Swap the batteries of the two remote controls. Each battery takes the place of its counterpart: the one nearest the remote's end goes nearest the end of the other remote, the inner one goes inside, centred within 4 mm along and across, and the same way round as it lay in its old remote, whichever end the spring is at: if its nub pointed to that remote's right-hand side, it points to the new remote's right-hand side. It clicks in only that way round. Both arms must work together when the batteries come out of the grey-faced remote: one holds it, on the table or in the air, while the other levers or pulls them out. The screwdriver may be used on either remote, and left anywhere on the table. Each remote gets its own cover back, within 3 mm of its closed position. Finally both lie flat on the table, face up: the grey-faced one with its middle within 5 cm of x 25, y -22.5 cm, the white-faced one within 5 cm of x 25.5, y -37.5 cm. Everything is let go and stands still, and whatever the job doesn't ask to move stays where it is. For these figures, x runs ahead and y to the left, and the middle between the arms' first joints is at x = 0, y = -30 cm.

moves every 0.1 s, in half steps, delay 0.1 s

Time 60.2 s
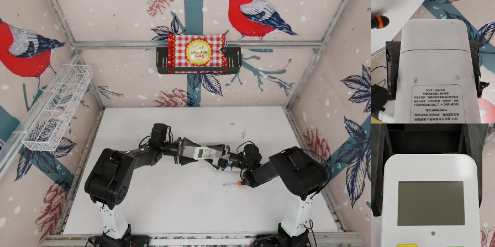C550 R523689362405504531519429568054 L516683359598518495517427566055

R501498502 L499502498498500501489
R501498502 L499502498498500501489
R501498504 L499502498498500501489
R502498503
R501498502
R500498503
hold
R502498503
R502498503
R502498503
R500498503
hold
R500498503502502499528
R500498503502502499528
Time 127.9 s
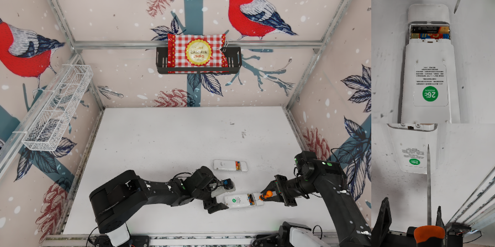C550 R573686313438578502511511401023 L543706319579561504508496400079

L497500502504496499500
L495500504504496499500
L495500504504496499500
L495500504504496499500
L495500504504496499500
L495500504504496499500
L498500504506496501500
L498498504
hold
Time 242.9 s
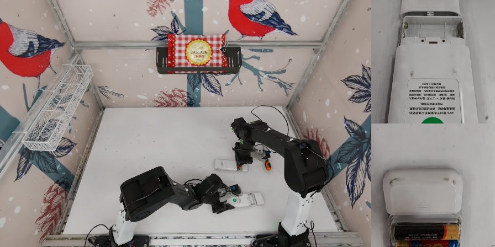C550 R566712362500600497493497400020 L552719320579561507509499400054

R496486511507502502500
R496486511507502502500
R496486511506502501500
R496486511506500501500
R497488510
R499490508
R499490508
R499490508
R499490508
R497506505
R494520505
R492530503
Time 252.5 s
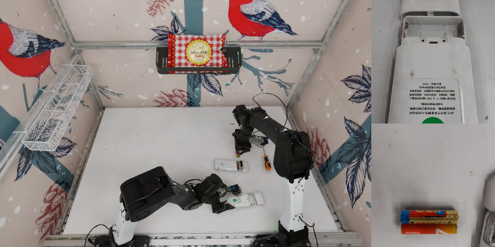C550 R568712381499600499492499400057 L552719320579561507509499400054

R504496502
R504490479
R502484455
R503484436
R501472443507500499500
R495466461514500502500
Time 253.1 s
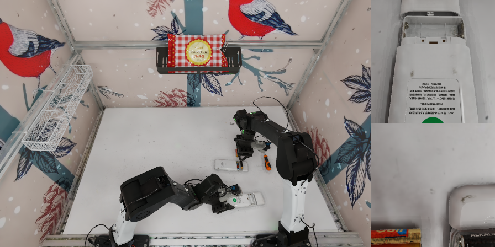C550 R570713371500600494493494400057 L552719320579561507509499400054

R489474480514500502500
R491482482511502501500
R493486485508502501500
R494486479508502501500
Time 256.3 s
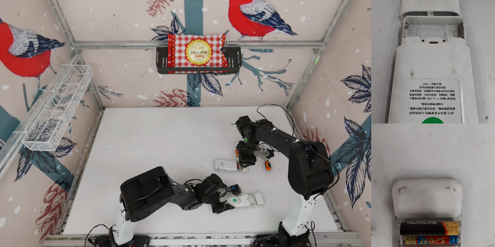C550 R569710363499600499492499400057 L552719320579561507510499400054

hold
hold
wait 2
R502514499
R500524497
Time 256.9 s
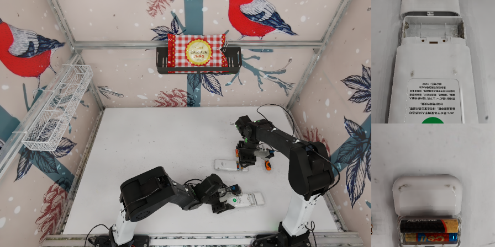C550 R569710363499600499492499400057 L552719320579561507510499400054

R500532497500498500500
R498526504
R498522507
R498522507
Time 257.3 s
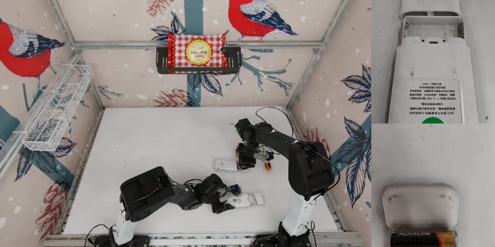C550 R569713362499600500492500400057 L552719320579561507510499400054

R500526503
R500530500
R500532500
R500530500
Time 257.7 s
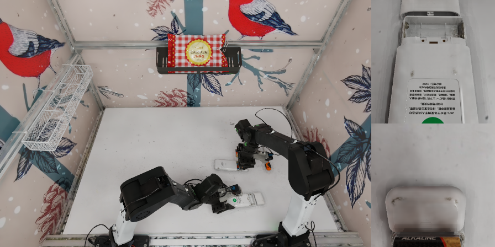C550 R569714362499600501492501400057 L552719320579561507510499400054

R498526501
R500524500
R500524497494498499500
R502524496493498498500
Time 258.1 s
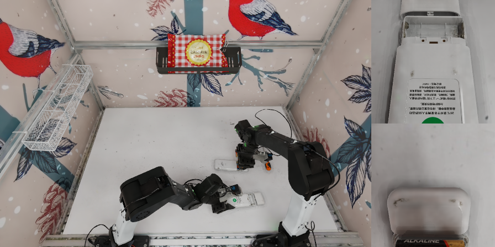C550 R569715363499600502492502400057 L552719320579561507510499400054

R502522496493498498500
R502522496493498498500
R502522496493498498500
R502522496493498498500
R502522496493498498500
R502522496493498498500
R500518497
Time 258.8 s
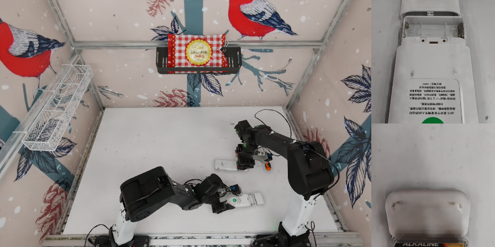C550 R569716362499600501492501400057 L552719320579561507510499400054

R500510500
hold
hold
hold
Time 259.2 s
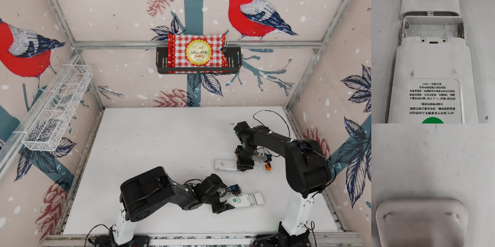C550 R569718362500600499493499400057 L552719320579561507510499400054

R501500504
R502500506503500500500
R502500506503500500495
R502498506503500500495
R502498503501500502491
R503498500500500500491
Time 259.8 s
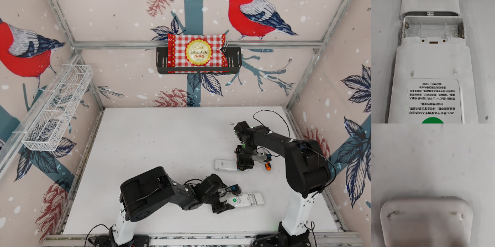C550 R569718363499600500493500400050 L552719320579561507510499400054

R503498500500500500491
R503498500500500500491
R503498500500500500491
R503500500500500500495
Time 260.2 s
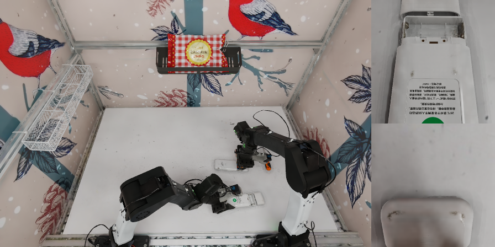C550 R569718363499600500493500400044 L552719320579561507510499400054

R503498500500500500495
R503498500500500500495
R503498500500500500506
hold
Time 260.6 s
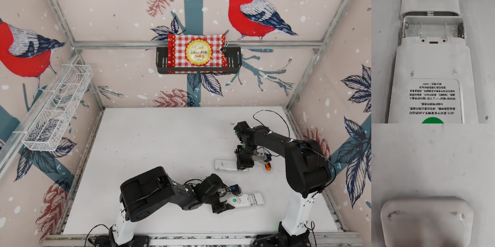C550 R569718363499600500493500400044 L552719320579561507510499400054

hold
R497498500
R494496499501498502500
R490496500
R484498500503496500500
R486500501
R487502500
R491500502
R496502501
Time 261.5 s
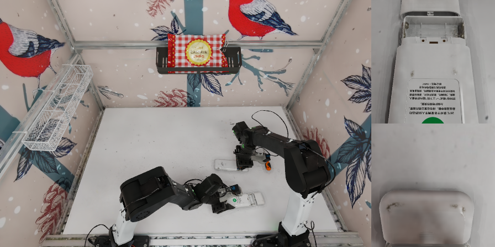C550 R567718362500600501495501400044 L552719320579561507510499400054

R496502501
R496502501
R494502499
R494500499
R496502498
R494500499
R496502498
R496502498
R496502498
R496502498
R496502498
R496500498
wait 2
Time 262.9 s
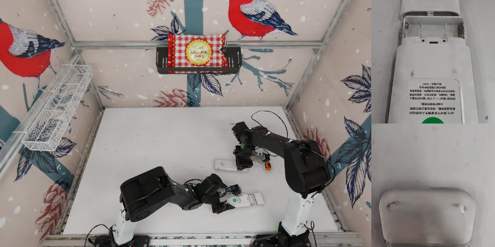C550 R567718363499600501495501400044 L552719320579561507510499400054

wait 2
R498500501
R497500500
R497500500
R497500500
R497500500498500501514
R497500500498500501510
R498500501498500501505
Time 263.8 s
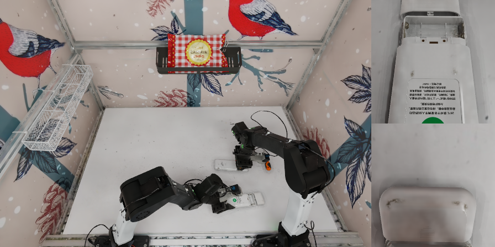C550 R567718363500600501496501400055 L552719320579561507510499400054

hold
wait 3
R498484501
R498470501
R504460502498504501495
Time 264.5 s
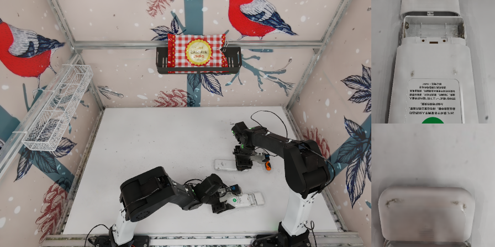C550 R567718362500600501496501400054 L552719320579561507510499400054

R510454500497506500495
R510464497498506501491
R508472497498504501491
R504478499501504502491
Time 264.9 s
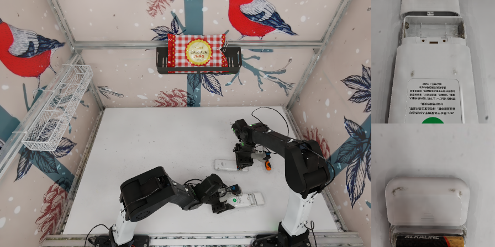C550 R567715362501600499496499400042 L552719320579561507510499400054

R504478502502504503491
R502478506504504502491
R502478506504504502491
R502478506505504503491
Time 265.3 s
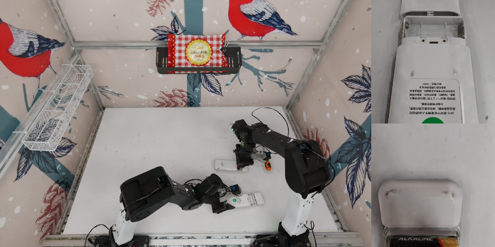C550 R567715362501600498496498400031 L552719320579561507510499400054

R502478506505504503491
R502478506505504503494
R502478506505504503500
R502478506505504503500
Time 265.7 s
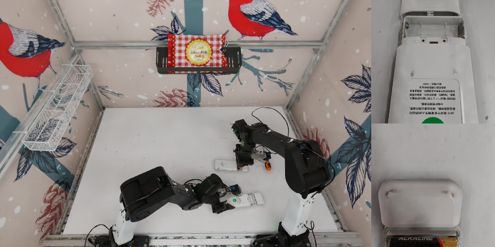C550 R567715361501600498496498400021 L552719320579561507510499400054

R502478506505504503500
R502480506
R501486504
R500494503
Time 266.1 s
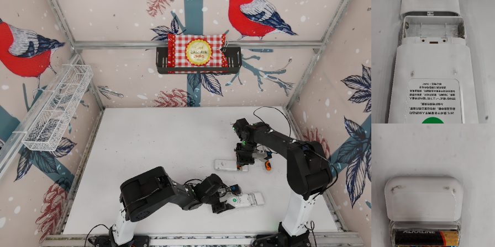C550 R567712362500600500495500400021 L552719320579561507510499400054

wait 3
R500514500
R502526499
R502534499497500500500
R502534496
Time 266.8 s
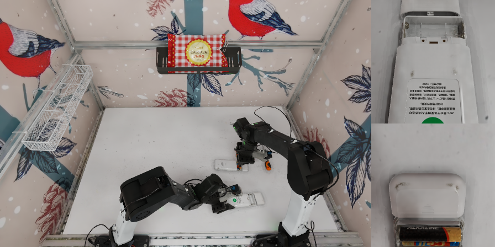C550 R567712363499600501494501400021 L552719320579561507509499400054

R502536493
R504542489493498498500
R504546486492498496500
R504548486492498496500
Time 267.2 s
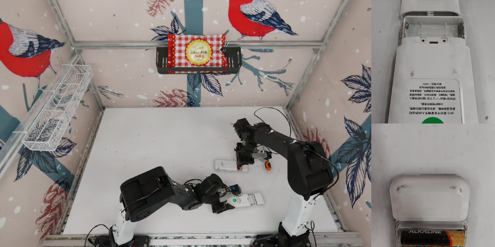C550 R567713363499600501494501400021 L552719320579561507509499400054

R504550486490498497500
R505552483489498496500
R504546486490498497500
R504540486492500496500
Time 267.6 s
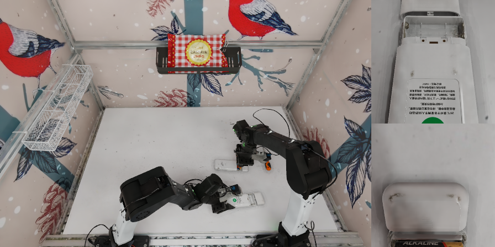C550 R567716362499600500494500400021 L552719320579561507509499400054

R504534489492500496500
R504532489492498496500
R504532489492498496500
R504532489493498498500
R504532489493498498500
R504532489493498498500
R506532488492498496500
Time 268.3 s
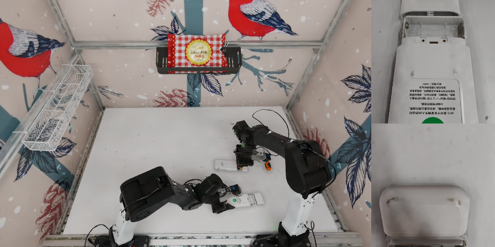C550 R567717362499600500494500400021 L552719320579561507509499400054

R504532486492498496500
R504528486492498496500
R504526486493498498500
R504526486492498496500
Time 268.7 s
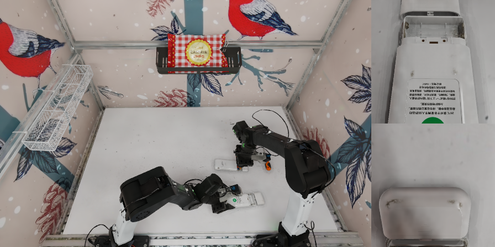C550 R567717362499600500494500400021 L552719320579561507509499400054

R504526486492498496500
R504526486492498496500
R504526486492498496500
R504526486492498496500
R504524486493498498500
R504518489
R504516489
R504516489
R504492492
R502468496497500500500
R501444504
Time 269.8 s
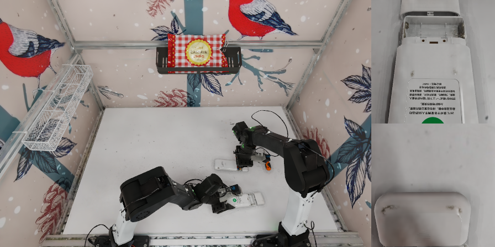C550 R568718362500600498494498400021 L552719320579561507509499400054

R500424516500500500500
R500434548504502502519
R502458560504502502519
R506482559500500500511
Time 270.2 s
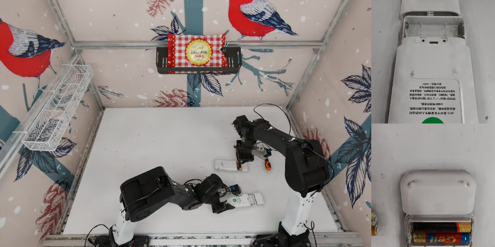C550 R567710368499600500492500400039 L552719320579561507509499400054

R503492533
R502490529500498500518
R501484530503498500518
R500484538506498501510
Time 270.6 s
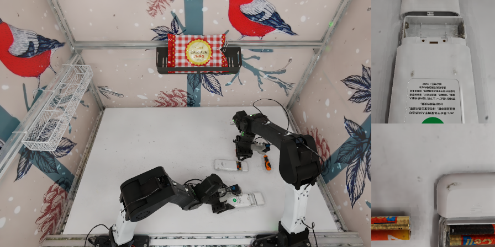C550 R568712373500600498491498400056 L552719320579561507509499400054

R500486536
R502488529
R503486526
R503484526
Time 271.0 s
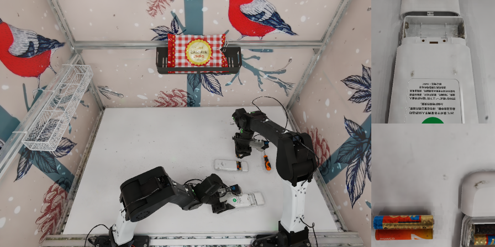C550 R568713377500600498491498400057 L552719320579561507509499400054

R501484527
R501484527
R502484519
R503484513
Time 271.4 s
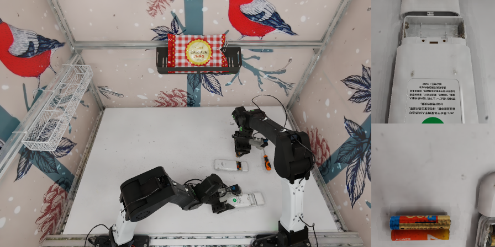C550 R568713380500600498491498400057 L552719320579561507509499400054

R502482509
R502482509
R500482510
R500482510
R502482512
R502482512
R502482512
R500482510
R500482510
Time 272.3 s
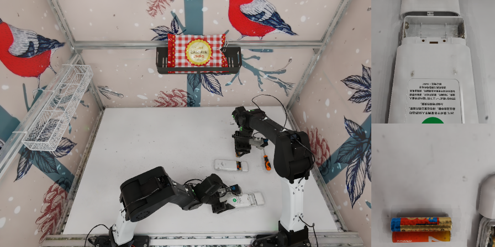C550 R568713380500600498491498400057 L552719320579561507509499400054

R500484510
R501486507
R501486507
R501488507
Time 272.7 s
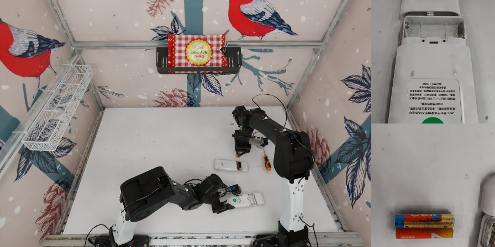C550 R568712380500600498492498400057 L552719320579561507509499400054

R501488507
R501488507
R501488507
R501488507
R502490506
R502492503
R501494502
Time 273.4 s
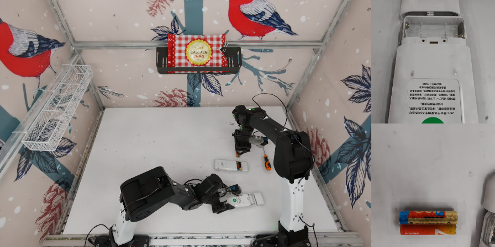C550 R568712381499600499492499400057 L552719320579561507509499400054

R501496502
R501494502
R501496502
R502510503
R504524502
R504532502
R504534499
R504534499
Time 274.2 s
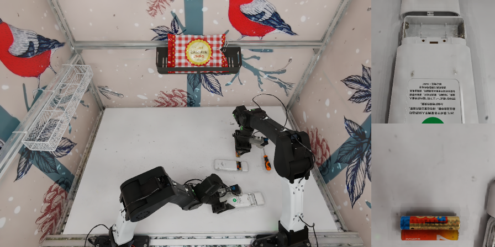C550 R568713381499600499492499400057 L552719320579561507509499400054

R503532500
R503532500
R503528500
R502528499
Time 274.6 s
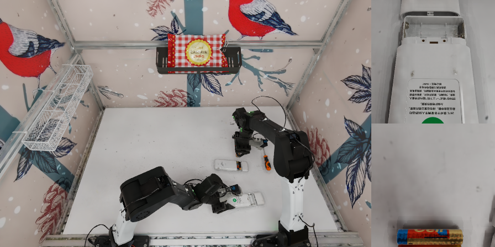C550 R569716381499600500492499400057 L552719320579561507509499400054

R502528499
R502528499
R502522499
R500518497
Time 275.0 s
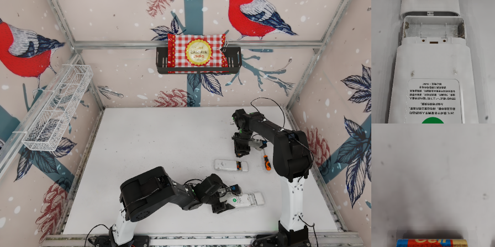C550 R568719381499600500492500400057 L552719320579561507509499400054

R502514496
R503514495
R503512495
R503512495
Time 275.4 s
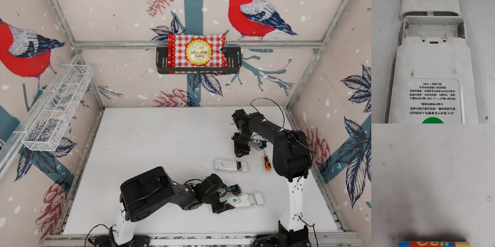C550 R568719381499600500492500400057 L552719320579561507509499400054

R502512496
R502512496
R502512496
R502512496
R502512496
R502510496
R502508496
R502504499
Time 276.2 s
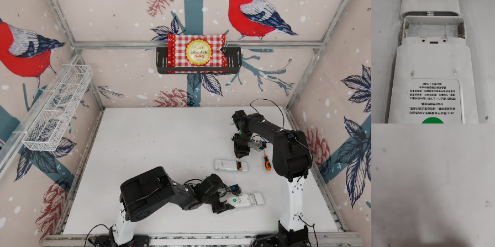C550 R569721381499600500492500400057 L552719320579561507509499400054

hold
hold
hold
R500498500500500500495
R500500500500500500495
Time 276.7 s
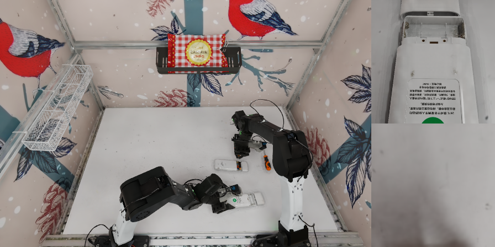C550 R569721381499600500492500400056 L552719320579561507509499400054

R500498500500500500491
R500500500500500500491
R500500500500500500491
R500500500500500500491
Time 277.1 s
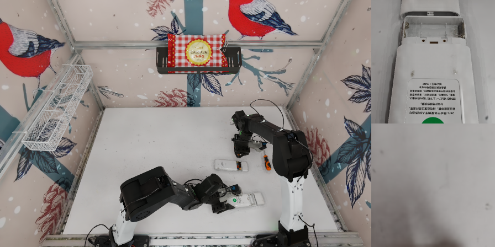C550 R569721381499600500492500400044 L552719320579561507509499400054

R500500500500500500491
R500498500500500500495
R500500500500500500495
R500500500500500500495
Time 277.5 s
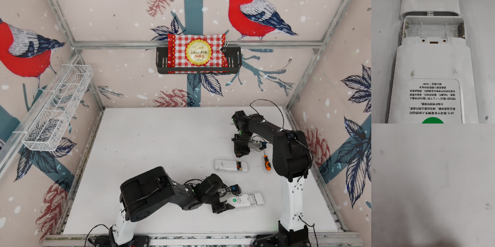C550 R569721381499600500492500400044 L552719320579561507509499400054

R500500500500500500506
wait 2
R500468500
R502438499
R502420470500496500500
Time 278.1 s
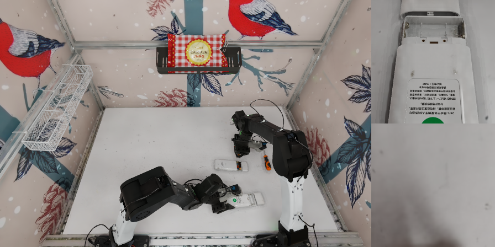C550 R569720380499600498492498400044 L552719320579561507509499400054

R502410445503494500500
R505424417503492500500
R504440405503490500500
R500462410503490500500
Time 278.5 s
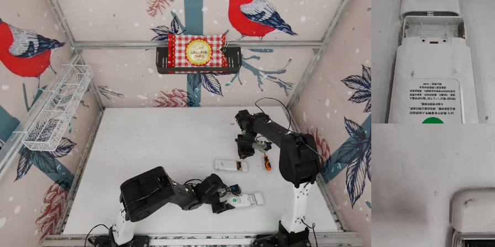C550 R571711370500600497494497400044 L552719320579561507509499400054

R494474415506488501500
R494476421508488501500
R496474427510490503500
R495472430511490504500
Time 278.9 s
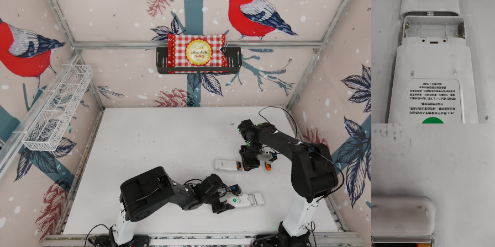C550 R572711356501600495498495400044 L552719320579561507509499400054

R496476427511490504500
R494480425510490503500
R495482423508488504500
R495482430507490502500
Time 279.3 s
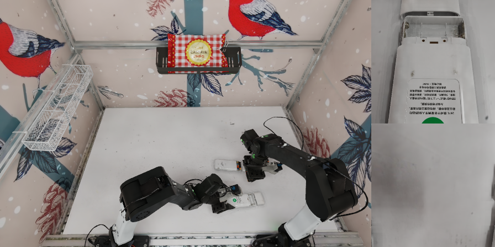C550 R572709342500600496504496400044 L552719320579561507509499400054

R496484434507492502500
R495486448507494502500
R498488456
R499492463
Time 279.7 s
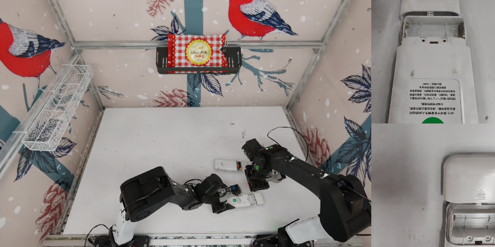C550 R572708331500600499510499401044 L552719320579561507509499400054

R500492467503500500500
R499494470
R499492476
R499492476
